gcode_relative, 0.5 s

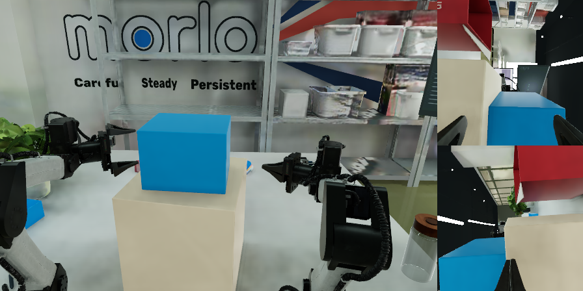R 295 -211 291, 53 84 -4, -6 -1 -100, 0. L 310 179 340, 42 -91 0, 3 1 100, 93. Camera -493 -81 638, 94 1 -34, 2 -100 1

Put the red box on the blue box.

T1 G91 G1 X111.1 Y15.3 Z-67.9 A-3.1 B-7.2 C6.3 S0.0
T2 G91 G1 X97.9 Y1.6 Z-79.2 A3.2 B-9.1 C-3.5 S93.9
